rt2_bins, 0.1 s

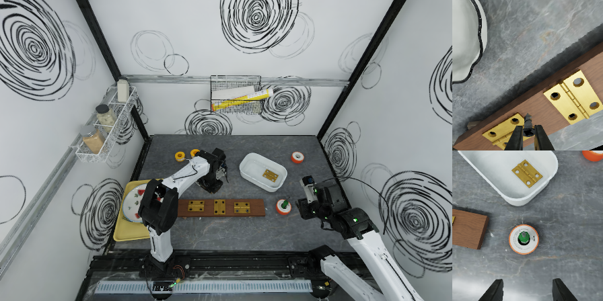R 199 -249 194, 59 13 -80, 22 -97 0, 45. L 297 130 100, 0 0 -100, -60 -80 0, 12. Camera -122 74 900, 64 -2 -77, 0 -100 2

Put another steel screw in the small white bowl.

0 128 128 128 128 128 128 127 138 132 128 128 128 127 225
